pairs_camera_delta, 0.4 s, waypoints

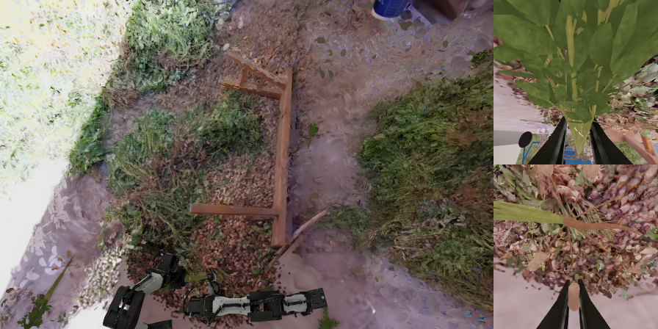R -145 624 1250, -3 21 98, 97 -22 8, 12. L -304 580 1321, 43 42 80, -3 -88 47, 31. Camera 1520, 0 -45 -89

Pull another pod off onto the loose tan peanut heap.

R: position x=+32 y=-41 z=-9 rotation rx=+8.7 ry=-4.4 rz=-1.0 grip=-2 | L: position x=+0 y=+0 z=+0 rotation rx=+0.1 ry=-0.1 rz=+0.0 grip=-31
